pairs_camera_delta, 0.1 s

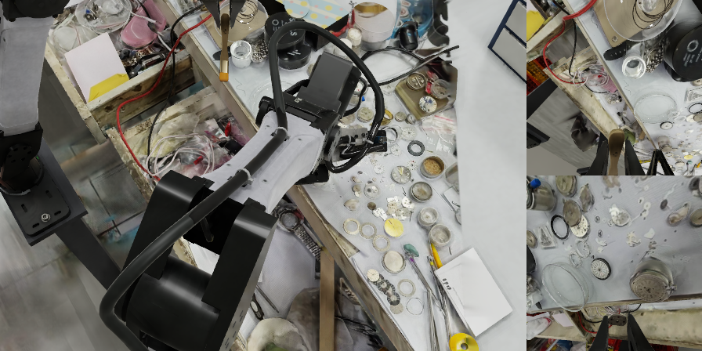R 52 -36 872, 0 4 100, 8 100 -4, 16. L -57 -232 871, -1 57 82, 100 -5 4, 13. Camera 823, 0 -44 -90

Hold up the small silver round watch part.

R: position x=-4 y=-4 z=-29 rotation rx=+13.2 ry=-1.7 rz=+0.8 grip=-4 | L: position x=+5 y=+4 z=-1 rotation rx=+0.4 ry=+0.4 rz=+0.2 grip=-6
